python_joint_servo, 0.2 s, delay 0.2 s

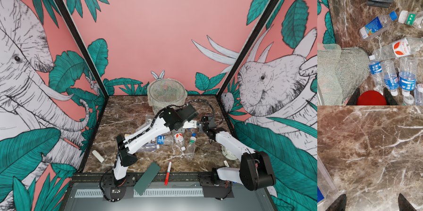R joints 11 76 41 -21 18 19, 330 -298 89, 58 -21 -79, -27 -96 5, 66. L joints -67 113 129 -76 -20 43, 263 -74 277, 50 -25 -83, -84 10 -53, 28. Camera -101 61 890, 63 -1 -78, -1 -100 0
right.servo_j([0.189, 1.324, 0.721, -0.360, 0.316, 0.338])
right.gripper.move(0.066)
left.servo_j([-1.163, 1.978, 2.243, -1.331, -0.343, 0.744])
left.gripper.move(0.028)

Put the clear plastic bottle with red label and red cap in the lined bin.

right.servo_j([0.220, 1.331, 0.787, -0.509, 0.305, 0.416])
right.gripper.move(0.065)
left.servo_j([-1.112, 1.943, 2.385, -1.242, -0.376, 0.914])
left.gripper.move(0.023)
